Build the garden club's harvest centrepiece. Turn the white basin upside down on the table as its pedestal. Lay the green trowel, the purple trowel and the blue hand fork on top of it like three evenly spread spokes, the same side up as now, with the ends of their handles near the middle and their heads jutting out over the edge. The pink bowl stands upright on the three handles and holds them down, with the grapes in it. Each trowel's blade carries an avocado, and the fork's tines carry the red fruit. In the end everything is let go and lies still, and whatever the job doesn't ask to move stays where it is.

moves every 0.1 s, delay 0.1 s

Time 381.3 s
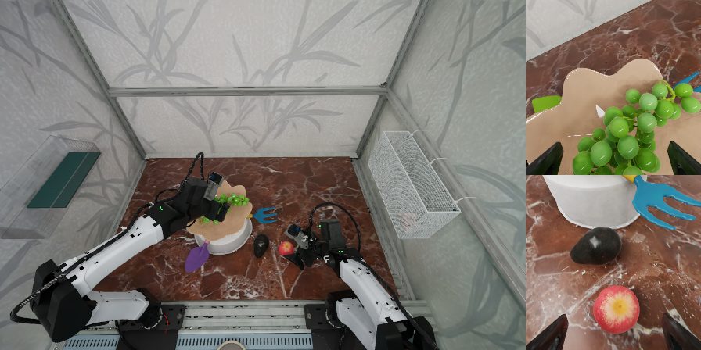C550 R519703334434565538549500587085 L461670363532565569589506454093

L499498499
L499492498
L498479496
L498466495
L504454492501501497500
L507452487501501494500
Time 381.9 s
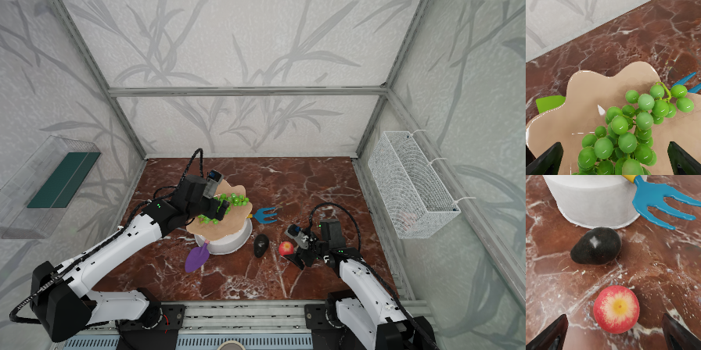C550 R519703334434565538549500587085 L461665363532565569589505454093

L515462480500502492500
L522470477499502489500
L529480476499504488500
L532485477499504486500
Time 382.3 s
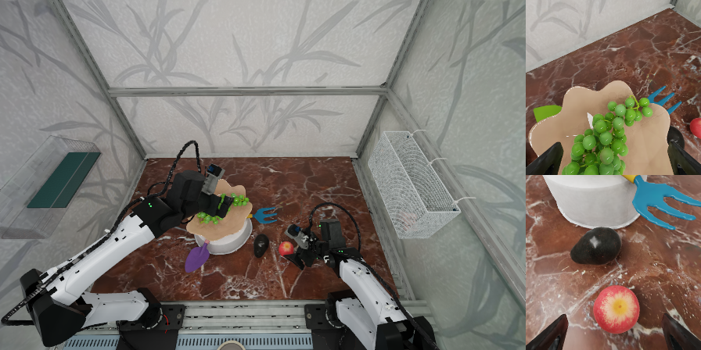C550 R519703334434565538549500587085 L468654357540560569587498451093

L533489477500504485500
L535493478500505484500
L535499477499505485500
L535501478499506486500
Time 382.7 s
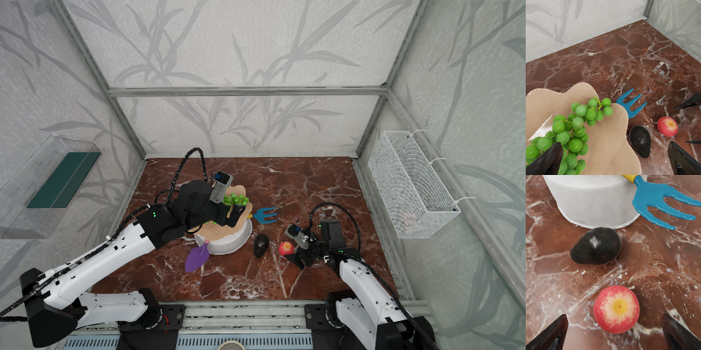C550 R519703334434565538549500587085 L478653349552556565583487445093

L535502477499506487500
L534503476499506488500
L532503475499505490500
L531505475499503492500
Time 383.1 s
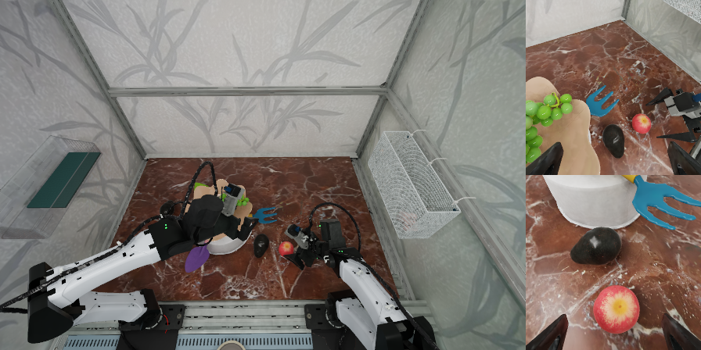C550 R519703334434565538549500587085 L488657339562552558576478439093

L528509477499499495500
L526515479499495498500
L520525483499490502500
L514532487500486504500
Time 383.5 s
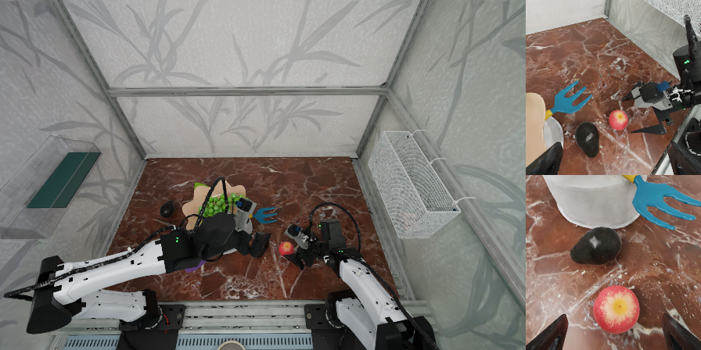C550 R519703334434565538549499587085 L498660329567551554572473436093

L505537493501483505500
L500540498503480506500
L494541503504479506500
L492541506506479506500
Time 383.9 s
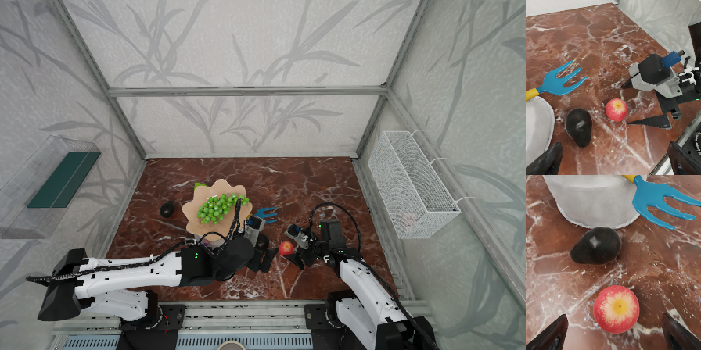C550 R519703334434565538549499587085 L502672323557555561580478445093

L489541512507479505500
L488541515508480505500
L488538521508481505500
L488533523508484504500
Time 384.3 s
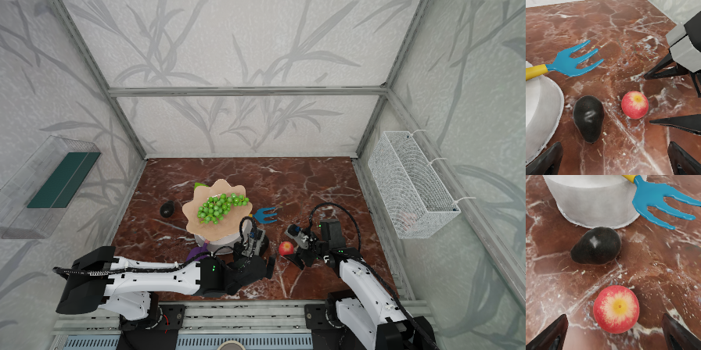C550 R519703334434565538549499587085 L500687324543556571590485458093

L491522520507488503500
L492517520506490503500
L494513522506491503500
L494515522505492504500
